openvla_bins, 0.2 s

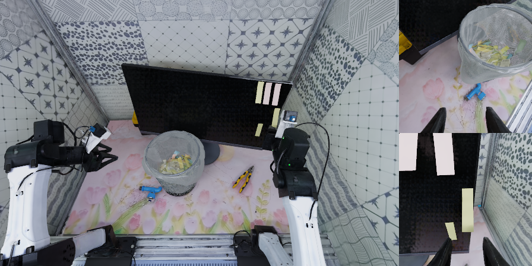R 278 -13 640, 20 -56 80, 98 15 -14, 36. L -323 77 645, 56 6 83, 67 56 -49, 45. Camera 888, -2 -63 -77

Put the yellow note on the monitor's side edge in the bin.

131 122 139 129 127 127 103 128 128 128 128 128 128 131
